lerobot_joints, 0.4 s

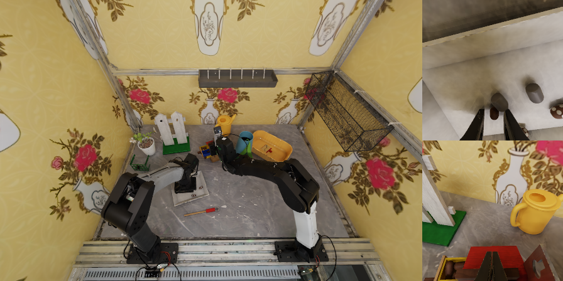R joints 41 120 80 20 21 8, 488 42 154, 90 31 -32, 32 -95 0, 0. L joints -25 99 56 -45 -1 -29, 264 185 17, 4 1 -100, 8 -100 0, 21. Camera -59 61 802, 64 0 -77, -1 -100 -1
{"right_j1.pos": 41.4, "right_j2.pos": 120.3, "right_j3.pos": 80.0, "right_j4.pos": 20.1, "right_j5.pos": 21.3, "right_j6.pos": 7.9, "right_grip.pos": 0, "left_j1.pos": -25.2, "left_j2.pos": 98.6, "left_j3.pos": 56.1, "left_j4.pos": -45.4, "left_j5.pos": -1.4, "left_j6.pos": -29.4, "left_grip.pos": 24}

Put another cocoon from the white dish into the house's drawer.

{"right_j1.pos": 41.5, "right_j2.pos": 121.2, "right_j3.pos": 79.4, "right_j4.pos": 16.0, "right_j5.pos": 21.1, "right_j6.pos": 7.8, "right_grip.pos": 0, "left_j1.pos": -25.2, "left_j2.pos": 98.6, "left_j3.pos": 56.4, "left_j4.pos": -45.8, "left_j5.pos": -1.4, "left_j6.pos": -29.5, "left_grip.pos": 10}
